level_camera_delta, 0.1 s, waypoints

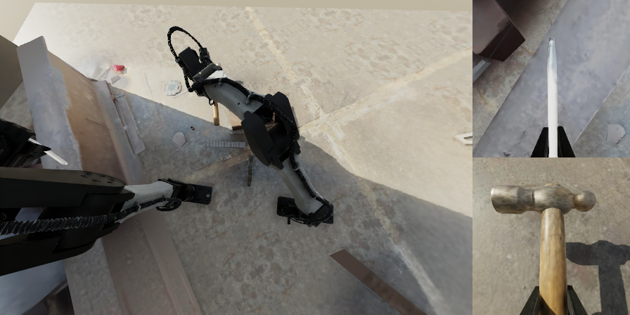R -134 501 431, -5 75 66, 99 -3 11, 23. L -522 302 90, -35 92 17, 45 1 89, 9. Camera 565, -6 98 21, 100 6 0

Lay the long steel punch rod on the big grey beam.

R487492510509504503477 L510479494504503506491
